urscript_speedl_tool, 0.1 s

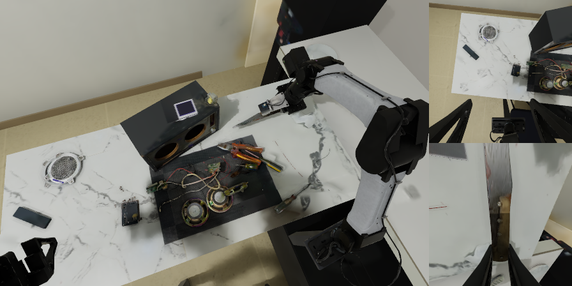R 248 649 432, -7 98 19, -35 -20 92, 25. L -335 412 -34, -20 89 41, 91 1 42, 95. Camera 720, 0 91 41, 100 0 0

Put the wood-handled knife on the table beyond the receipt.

speedl(in_tool([-0.073, 0.056, 0.036, -0.07, 0.00, -0.28]), a=5) # right
rq_move(255) # right
speedl(in_tool([0.000, 0.000, 0.000, 0.00, 0.00, 0.00]), a=5) # left
rq_move(0) # left
